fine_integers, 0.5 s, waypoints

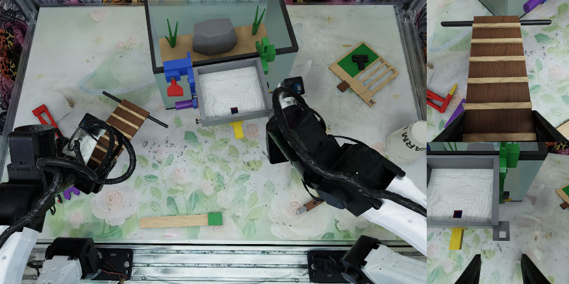R 263 -122 222, 69 14 -71, 19 -98 0, 45. L 220 267 150, 56 -22 -80, -48 -87 -9, 72. Camera -1 3 844, 34 2 -94, 1 -100 -2
26253,-12152,22176,-28233,-2709,-11626,4532,22028,26675,14963,28080,-7698,9729,7187

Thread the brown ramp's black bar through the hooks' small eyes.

25129,-10864,24010,-27611,-5208,-10514,6979,17902,21704,17438,23750,-12884,8659,3113
